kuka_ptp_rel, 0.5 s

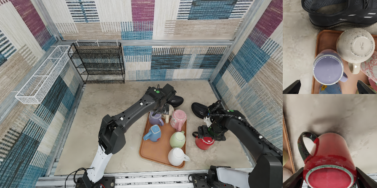R joints -4 75 51 -67 1 5, 198 -322 82, -2 -1 -100, -15 -99 2, 83. L joints -48 127 125 -71 -12 -36, 357 -41 143, 32 -7 -94, -18 -98 1, 92. Camera -46 55 799, 63 -1 -77, -3 -100 -1

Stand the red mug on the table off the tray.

R: PTP_REL {A1 0.06, A2 -0.17, A3 -0.10, A4 -0.10, A5 0.23, A6 0.27}
R: GRIP(41.7)
L: PTP_REL {A1 0.05, A2 0.03, A3 0.11, A4 -0.19, A5 0.05, A6 0.25}
